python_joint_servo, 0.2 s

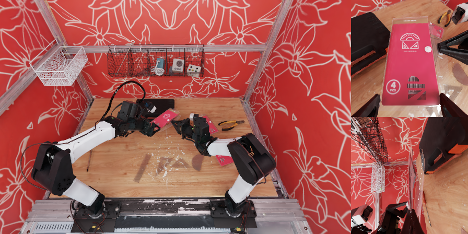R joints 29 93 39 44 -19 88, 367 -42 178, 66 73 -15, -12 -10 -99, 1. L joints -28 86 64 -22 16 4, 346 66 180, 49 -57 -66, -66 -74 14, 80. Camera -197 -51 848, 67 0 -74, -1 -100 0
right.servo_j([0.508, 1.624, 0.682, 0.762, -0.331, 1.534])
right.gripper.move(0.001)
left.servo_j([-0.491, 1.504, 1.122, -0.386, 0.274, 0.069])
left.gripper.move(0.080)

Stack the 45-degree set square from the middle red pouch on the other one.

right.servo_j([0.443, 1.508, 0.595, 0.735, -0.394, 1.512])
right.gripper.move(0.000)
left.gripper.move(0.039)
